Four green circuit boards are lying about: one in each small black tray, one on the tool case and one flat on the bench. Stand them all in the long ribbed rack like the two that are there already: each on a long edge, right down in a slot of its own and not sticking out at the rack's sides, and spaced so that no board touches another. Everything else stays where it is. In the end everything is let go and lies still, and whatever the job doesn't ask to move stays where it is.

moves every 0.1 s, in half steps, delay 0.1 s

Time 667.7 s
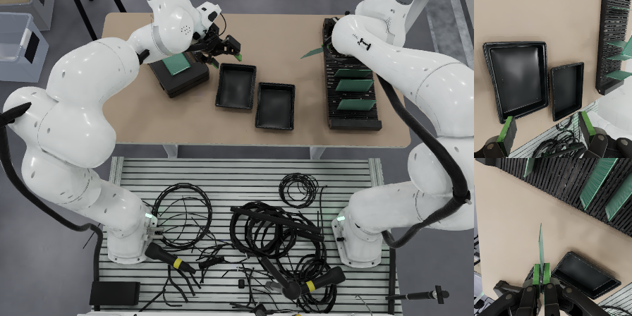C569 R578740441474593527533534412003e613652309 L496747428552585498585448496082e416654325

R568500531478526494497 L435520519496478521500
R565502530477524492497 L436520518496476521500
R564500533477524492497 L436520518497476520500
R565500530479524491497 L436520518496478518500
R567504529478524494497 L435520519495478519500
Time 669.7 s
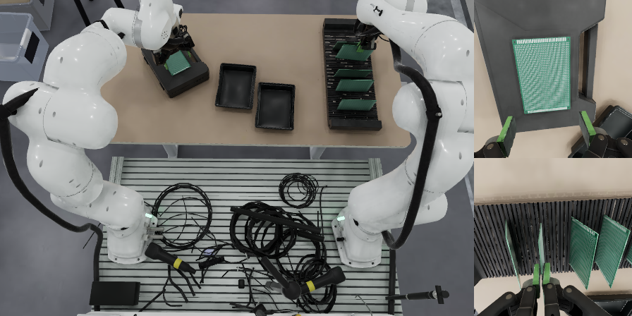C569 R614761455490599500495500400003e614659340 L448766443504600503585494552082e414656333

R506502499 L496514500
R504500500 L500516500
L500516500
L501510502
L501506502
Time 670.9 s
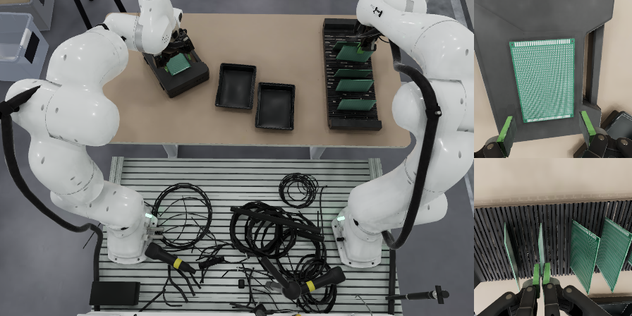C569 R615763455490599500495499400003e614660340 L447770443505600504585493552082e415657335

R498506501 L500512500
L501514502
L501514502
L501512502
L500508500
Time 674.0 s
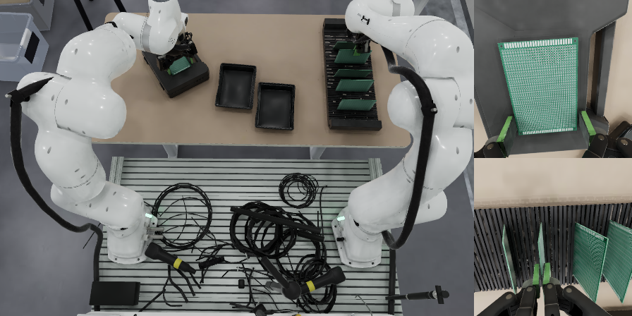C569 R613767455500600499497499400003e612661342 L448776444500600500585500552082e417659340

R497516499
R497516499
R496516500
R496516500
R497516499
R497516499
R499498498
R502482499
R503478501499502507497
R505478502502502512497
R506490499500500516497
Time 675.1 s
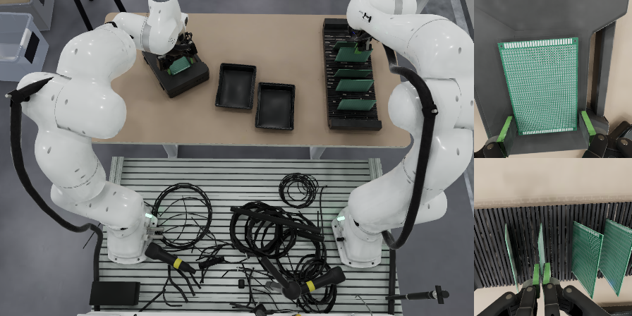C569 R614764455498600499496499400003e613660342 L448776444500600500585500552082e417659340

R504490500500500516497
R499492503500500509497
R499496503
R496502500
hold
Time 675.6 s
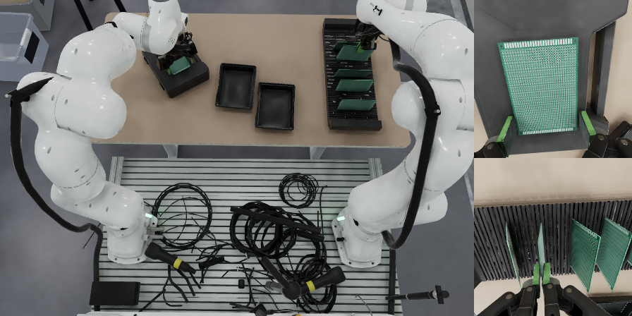C569 R614762455490600499496499400003e614660341 L448776444500600500585500552082e417659340

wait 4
R500506504
R500512509
R500512509501502502497
R501510506
R498506501
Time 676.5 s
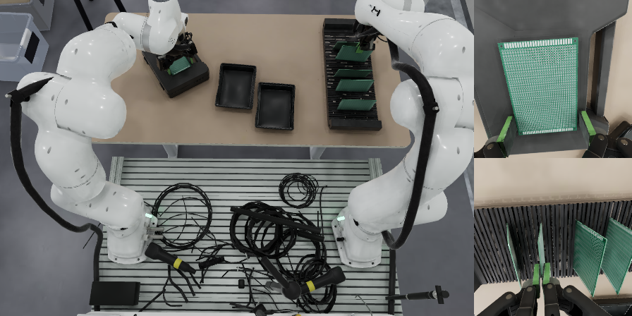C569 R615764456490600500495499400003e614661342 L448776444500600500585500552082e417659340

R497508499
R498508501
R498506501
R498504501
R498506501
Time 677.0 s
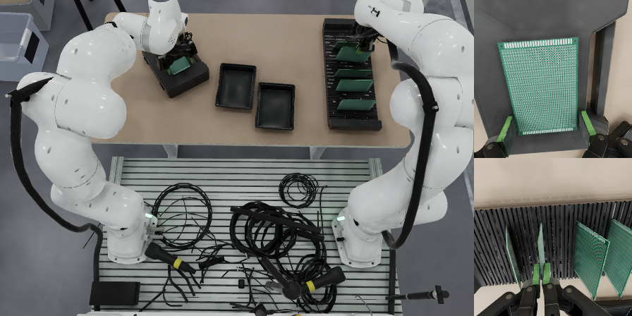C569 R615766456490599500495499400003e614661343 L448776444500600500585500552082e417659340

R498508501
R498508501
R500500500
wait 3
R500502500
R499504498
R498504497
R499506494
R498506492
R499508489
R497510495500500496497
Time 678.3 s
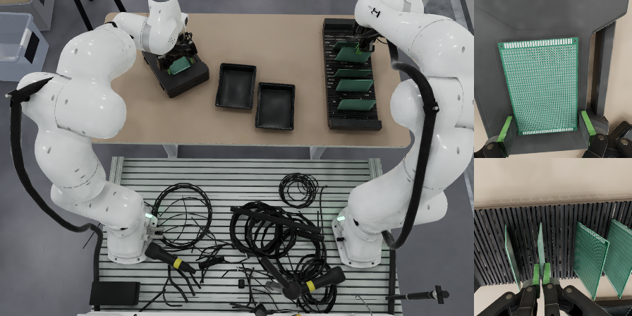C569 R614766456490599500495499400003e614661343 L448776444500600500585500552082e417659340

R497508502500500491497
R492506502499500487497
R493506504499502487497
R495508503500502488497
R497510502500500491497
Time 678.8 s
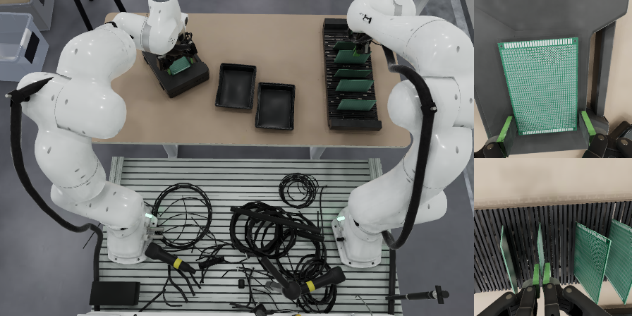C569 R613769456498600499495499400003e613661343 L448776444500600500585500552082e417659340

R499506503
R501504502
R501504502
R500504500
R498504501
R500504500
R500504500
R500504500
R500504500500500500514
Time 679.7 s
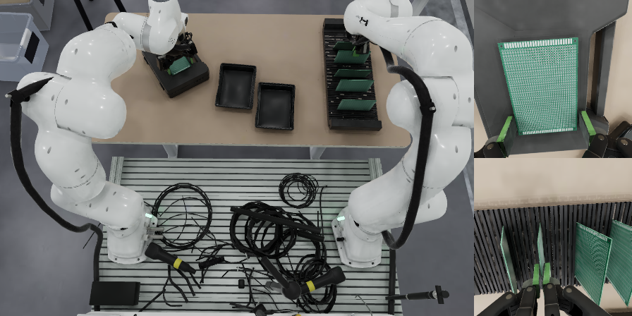C569 R613769456500600499495499400003e612661343 L448776444500600500585500552082e417659340

R500504500500500500512
R500486500500500500510 L500502500501500502488
R499460503 L500502500501500502488
R499440498501498502500 L500504500500500500491
R500438496503496501500 L497504499500500500491
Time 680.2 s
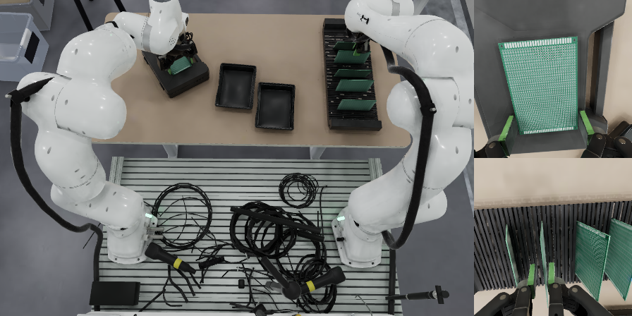C569 R613765456500600500495500400014e612660342 L449776444499600501585500552080e417659340

R493444492506490503516 L499478498500500500471
R487446489510486506516 L500454500500500500471
R473452481513484507513 L515432494498510492471
R466460476513482507505 L533430488498522485490
R455472470513484507500 L552452482497524479490
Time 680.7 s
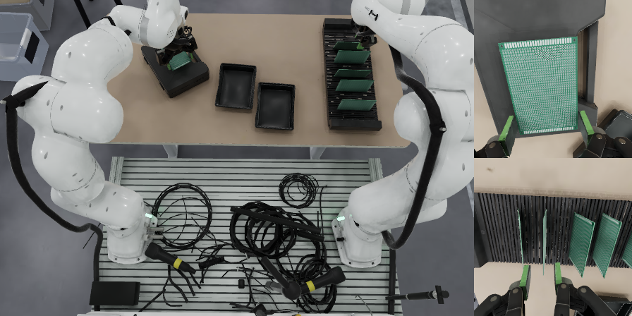C569 R609751454496600508506508400031e613656332 L451767444503600500588497548080e416658337

R457478469513484507500 L558464481498524480490
R456480467513484507500 L564474480498524480490
R453478467513484507500 L566476479498524480490
R454478468513484507500 L565480477498524480490
R454480468513484507500 L566480479498524480490
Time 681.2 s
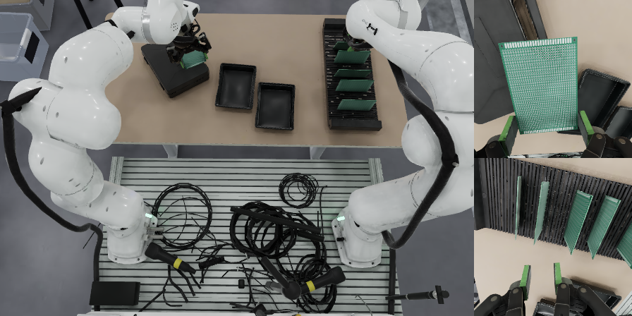C569 R598745447489598518520520404030e613653319 L467760438520598496594482527080e416657334

R454480468513484507500 L567478480498524480490
R454480468513484507500 L569478479498524480490
R455478466513482507500 L569480479498524480490
R456478467513482507500 L569480479498524480490
R454478468513484507500 L567480480498524480490
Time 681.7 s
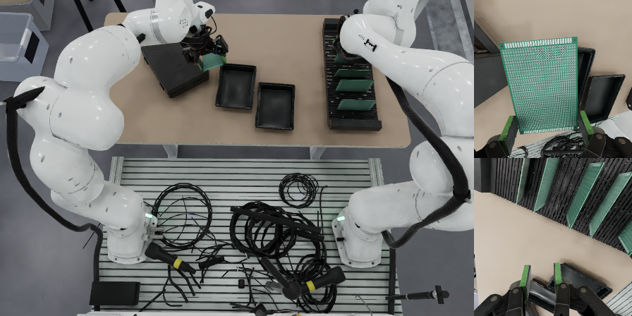C569 R586740439481595526533531411030e614652306 L485756433535593488594466507080e418657335

R454480468513484507500 L567478480498526480490
R454480468515484506500 L567478480497526479490
R457480469513484507500 L567478480497524479490
R454480468513484507500 L567480480498524480490
R454480468513484507500 L569478479498524480490
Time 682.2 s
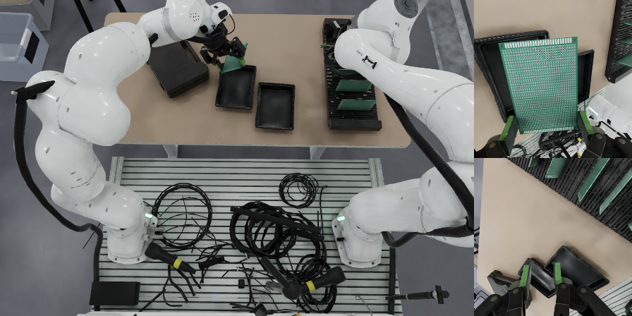C569 R574735432472590534544543421030e617653296 L502753427547585477585449487080e421659339

R456480467513484507500 L569476479498524480490
R456480467513484507500 L565478481498524480490
R455478470513484507500 L567478480498524480490
R454478468513482507500 L567478480498526480490
R454484471513482507500 L567478480498526480490
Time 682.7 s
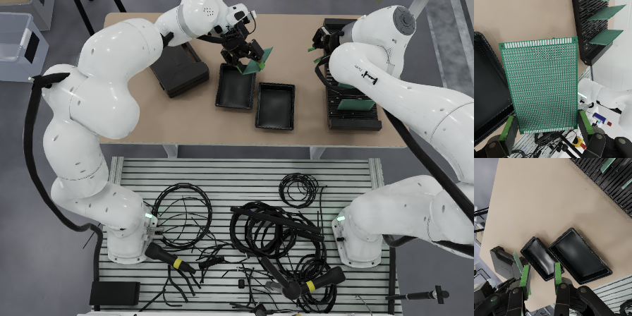C569 R562729424462584539553554434030e621654288 L520749422555576465570435471080e425663346

R453488474513484507500 L567478480498524480490
R452508488513484507500 L559478483499520482490
R453522499513484507500 L549480486498518485490
R474520508507490505500 L526484492500512491490
R484520512 L516488496500508496490
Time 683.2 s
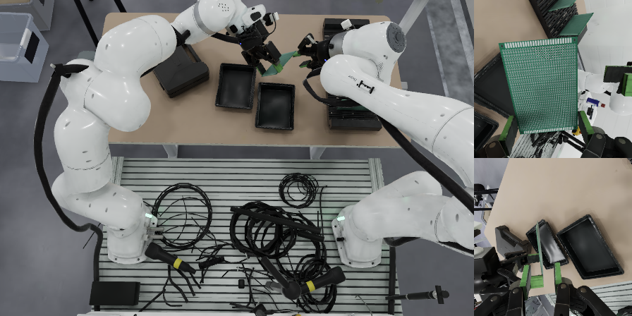C569 R551731421452578541558563449030e625655288 L534745417558567453554426460080e429669353

R486516512 L510490494500506496490
R482522513 L514490492500506496490
R487512510 L508494498
R491506508 L504492500
R492506507 L500490500
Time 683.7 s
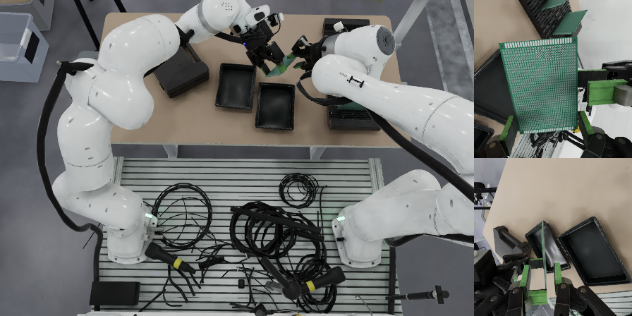C569 R547735423452577541558563449030e623653295 L537745416558565451550424459080e430671355

R491512508 L499492498
R491510508 L499492498
R493504504 L499492498
R494504506 L500494500
R492506507
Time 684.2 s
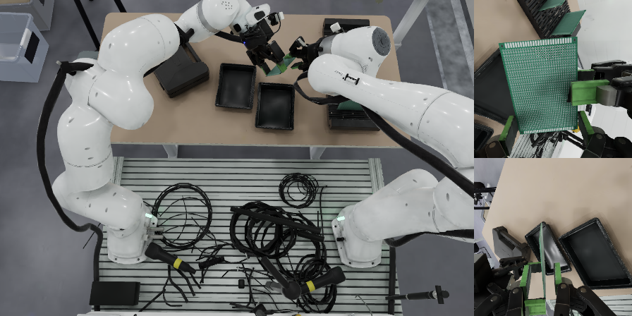C569 R546738425452577541558563449030e622653297 L537744416558565451550424458080e430671355

R494506506
R497502502
hold
hold
hold
hold
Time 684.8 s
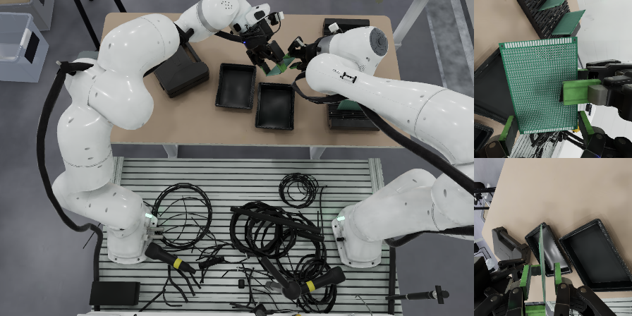C569 R545739426452577541558563449030e621653299 L537744416558565451550424458080e430671355

hold
hold
R501500497499498503482
R501500497498498504482
R502500499498498504472
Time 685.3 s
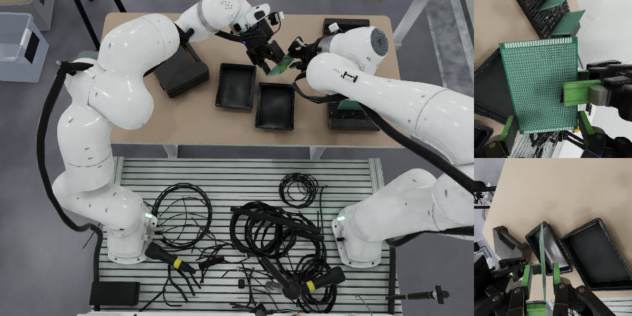C569 R545739425450577540558564450023e621653299 L537744416558565451550424458080e430671355

R500500500498500501481
R498500501498500501489
hold
hold
hold
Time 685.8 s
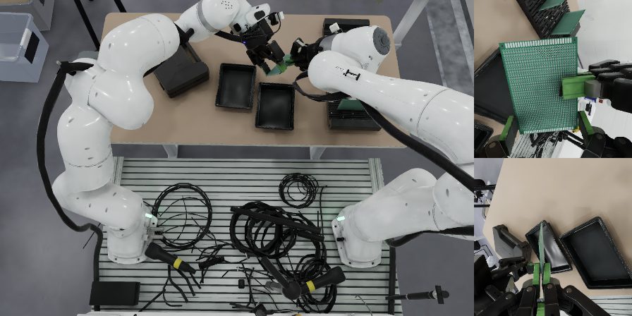C569 R545739425450577540558564449003e622653299 L537744416558565451550424458080e430671355

L500500500500500500514
hold
L485482513
L467464528
R520502519496504498497 L453450536
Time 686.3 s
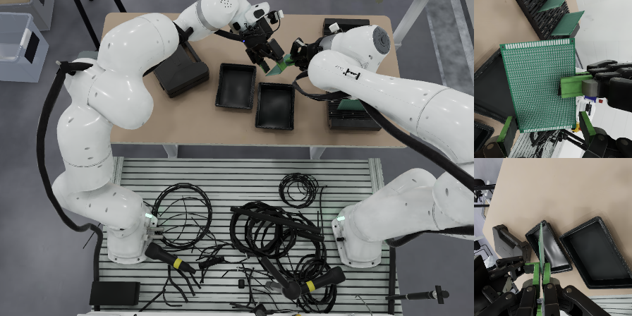C569 R545739425449577539557564449003e621653300 L535742418558565451549424458082e429671355

R539502540494510497497 L456454532
R553504553488514495497 L466462526
R549502550485516494497 L469466527
R547502547484518493497 L475476521
R548500549484520493497 L483482514
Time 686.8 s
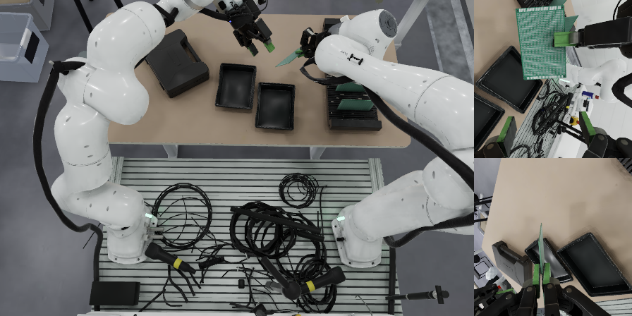C569 R555740436456582537553557437003e618652305 L525731426558565451549424458082e426671357

R547502547483518494497 L493494504
R548502549484518493497
R549502550484518493497
R549502550485518494497
R548502549484518495497
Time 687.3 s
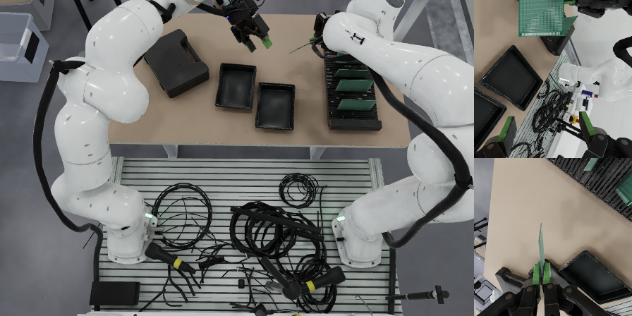C569 R568741448466589532543545421003e613653315 L524729427558565451549424458082e426672358

R551500549484518493497
R548500549484518493497
R549500550484520493497
R553502548483518494497
R551500549483518494497
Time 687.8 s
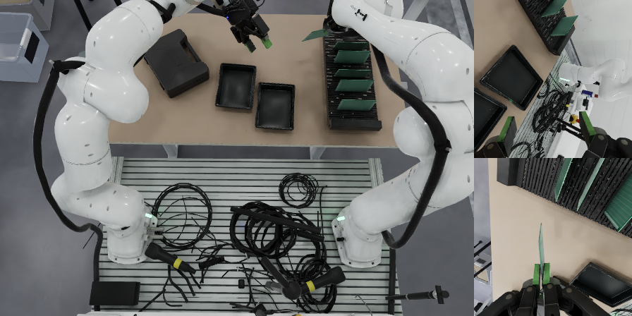C569 R581742461475594524530531410003e610655329 L524729427558565451550424458082e426672358

R548500549484518495497
R549500550484518493497
R549500550484518493497
R549498550484520493497
R551500549484520495497
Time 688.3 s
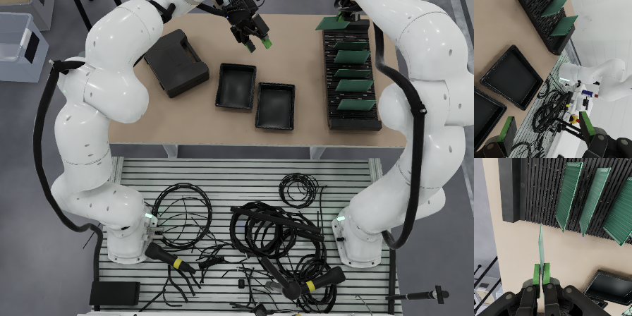C569 R594742473483598514515516402003e608663345 L524729427558565451550424458082e426672358

R551500549484518495497
R551504549484518495497
R549508546483518494497
R545528534488514495497
R540542526492510498497
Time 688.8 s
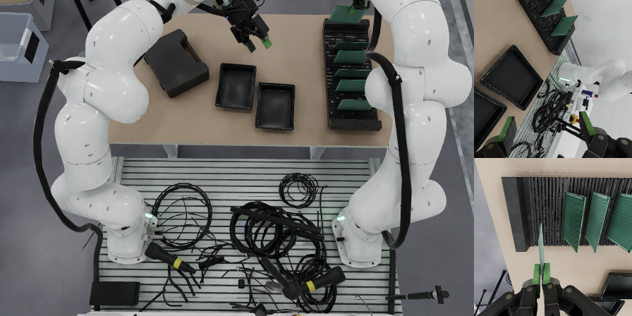C569 R606745485489599502499502400003e608675363 L524729427558565451550424458082e426672358

R531550510497506499497
R524542505
R514534501
R508518498
R509516500
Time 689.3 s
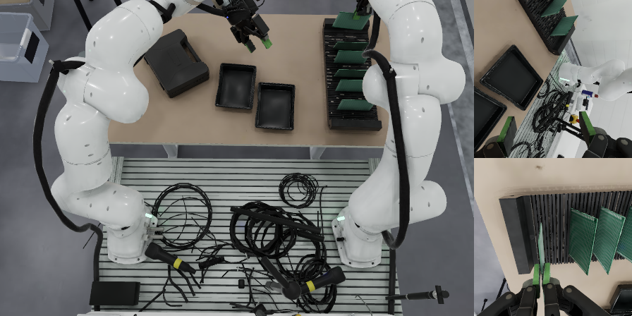C569 R613756487490599499496499400003e609681368 L524729427558565451550424458082e426672358

R509516500
R511520499
R510516501
R507512501
R507512501
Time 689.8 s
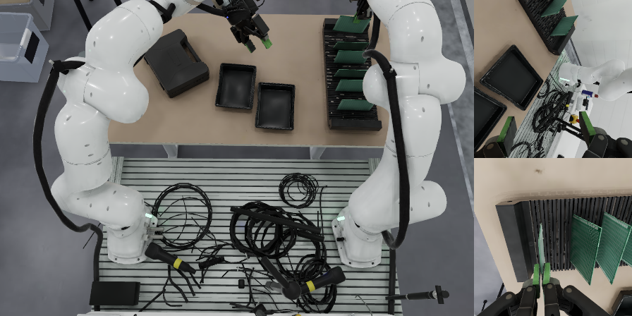C569 R614760487490599499496499400003e610681368 L524729427558565451550424458082e426672358

R507514501
R507514501
R505508502
hold
hold
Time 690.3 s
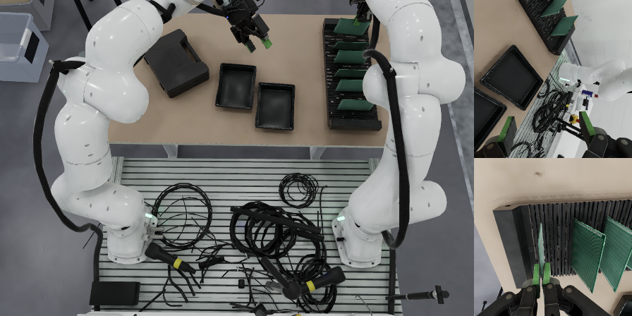C569 R615764487490599499496499400003e610681369 L524729427558565451550424458082e426672358

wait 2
R502506499
R499512498
R498514497
R499512498
R499508498
R500506500
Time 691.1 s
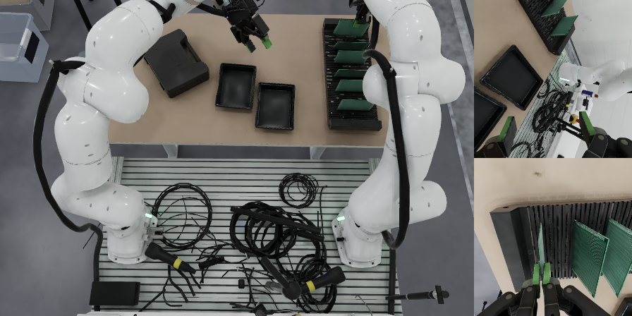C569 R615766487490599500495499400003e610682369 L524729427558565451550424458082e426672358

R498506501
R499508503
R501508506
R500510509
R498512505501500497497
R496508500501500493497
R494504497500500488497
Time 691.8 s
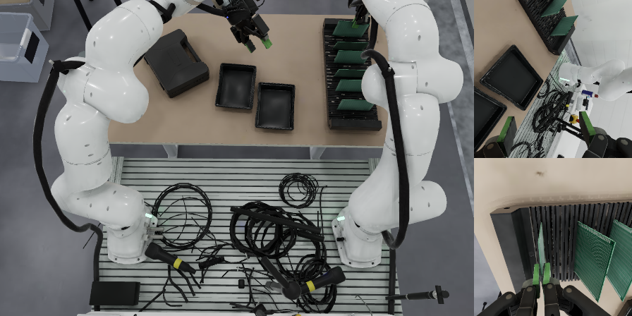C569 R615768488491600500496499400003e609683370 L524729427558565451550424458082e426672358

R494504497499500487497
R496506498500500488497
R499508498500500491497
R502508499
R503504498
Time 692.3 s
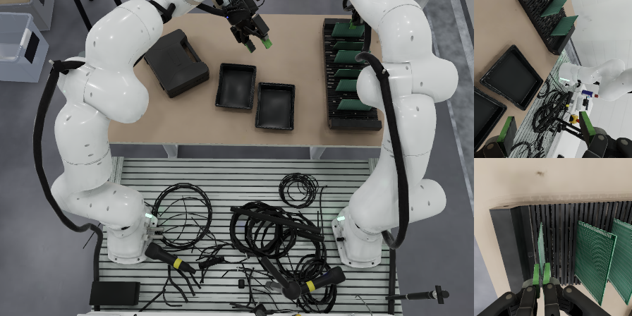C569 R613769488499600500496500400003e606682369 L524729427558565451550424458082e426672358

R503504498
R503504498
R503504498
R503504498
R502504499
R502504499
R502502499499502498514
R502500499499502498512
R500478500500500500510
